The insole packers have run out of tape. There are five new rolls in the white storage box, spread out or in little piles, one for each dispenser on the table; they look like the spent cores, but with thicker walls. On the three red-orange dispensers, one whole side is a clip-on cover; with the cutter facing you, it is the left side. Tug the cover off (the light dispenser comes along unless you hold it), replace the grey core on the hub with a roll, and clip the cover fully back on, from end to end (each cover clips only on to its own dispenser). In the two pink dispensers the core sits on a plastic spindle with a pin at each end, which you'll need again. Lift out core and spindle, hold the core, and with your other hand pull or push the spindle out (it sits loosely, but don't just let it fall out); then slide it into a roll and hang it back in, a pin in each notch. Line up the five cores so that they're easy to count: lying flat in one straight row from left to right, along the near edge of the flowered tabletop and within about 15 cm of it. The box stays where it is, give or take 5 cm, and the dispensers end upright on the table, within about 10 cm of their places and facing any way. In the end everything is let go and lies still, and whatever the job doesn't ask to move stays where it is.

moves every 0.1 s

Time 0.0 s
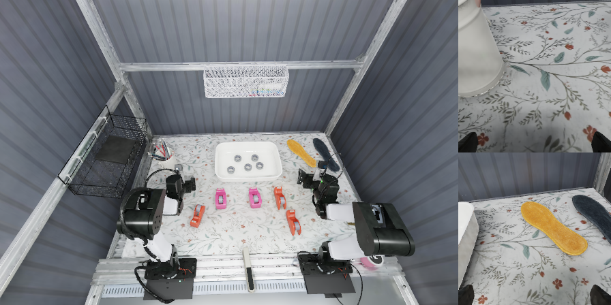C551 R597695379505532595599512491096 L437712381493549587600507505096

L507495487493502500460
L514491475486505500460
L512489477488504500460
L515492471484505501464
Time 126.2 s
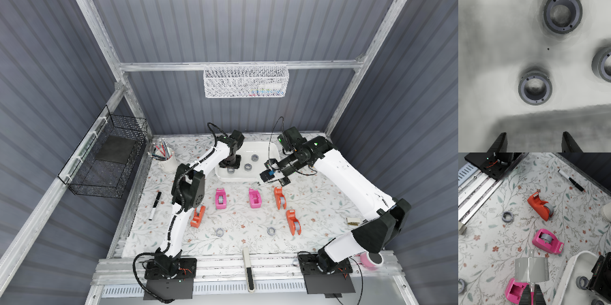C551 R523653336429569486456471585004 L499706391501597523599502485046

L502509521503497498500
L501504518504497498500
L502503516504498498500
L501504513504499498500
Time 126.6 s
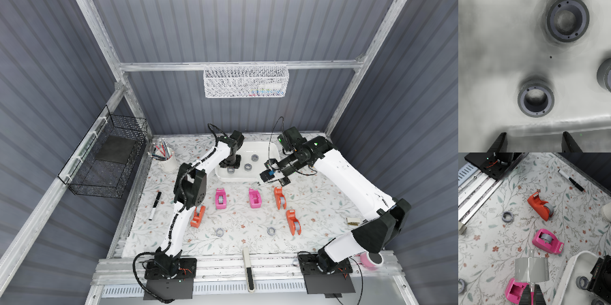C551 R523653336429569486456471585004 L499709393501597523599502487046

L501506513504499498500
L501509512503499499500
L500513510
L499514509
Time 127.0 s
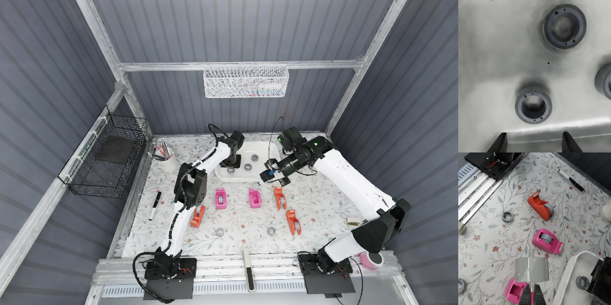C551 R523653336429569486456471585004 L499710394502597525599501487046

L498511508
L498508508
L498506508
L498505508
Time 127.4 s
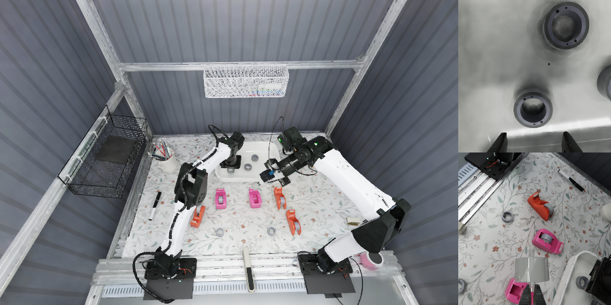C551 R523653336429569486456471585004 L500711395502597525599501487046

L498505507
L498505507
L498505506
L498504504
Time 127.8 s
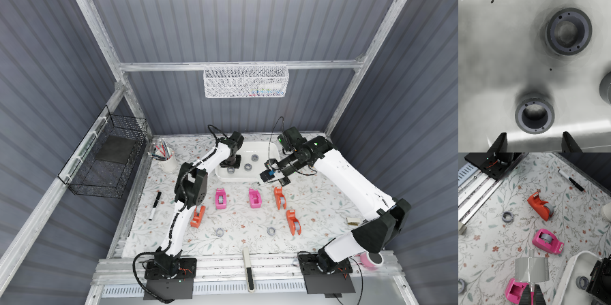C551 R523653336429569486456471585004 L499712396502597526599501488046

L499502502
hold
hold
hold
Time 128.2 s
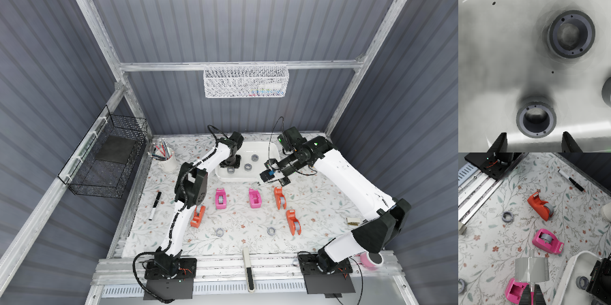C551 R523654336429569486456471585004 L499713396502596526599501488046

hold
L502505500500500500508
L504510500500501500508
L504515500500501500505
L503517500
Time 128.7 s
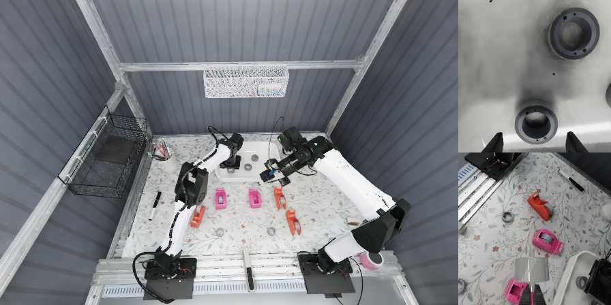C551 R523654336429569486456471585004 L499715396502597526599501488053

L503513500
L504509501
L504507501
L503508501
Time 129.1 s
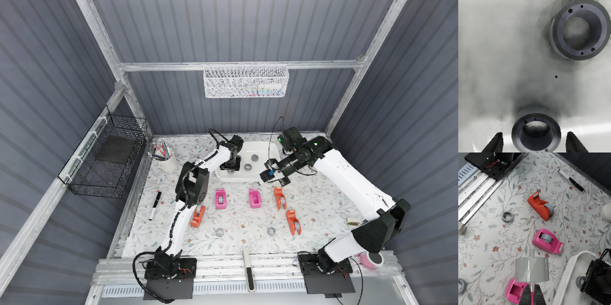C551 R523654336429569486456471585004 L499719397502597526599501488053

L503508500
L503508500
L503508500
L503506500
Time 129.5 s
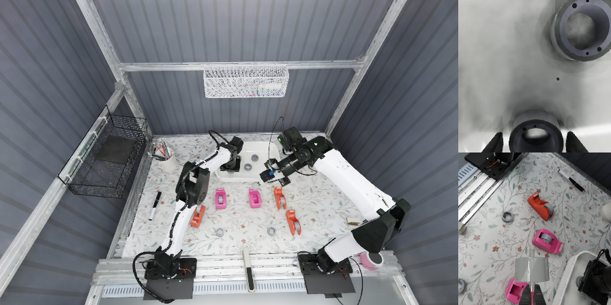C551 R523654336429569486456471585004 L499721397502596526599501488053

L503504500
L503502500
L503501499
L503501499
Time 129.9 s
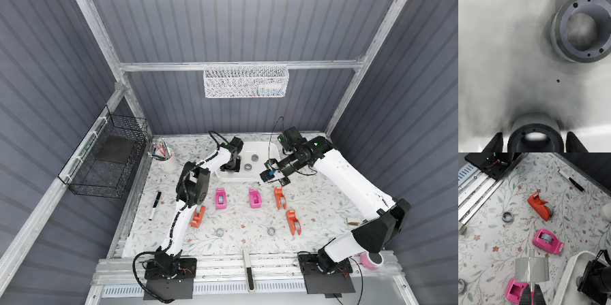C551 R523654336429569486456471585004 L499721397502596526599501488053

L502501499
hold
L500501499500500500495
L500501500500500500495
L500500500500500500494
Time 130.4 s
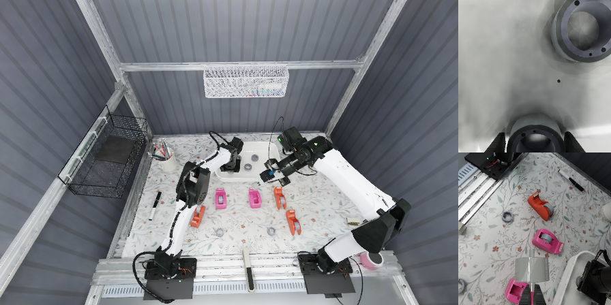C551 R523654336429569486456471585004 L499722397502596526599501488049

L500499500500500500494
L500499500500500500494
L500499500500500500494
L500499500500500500494
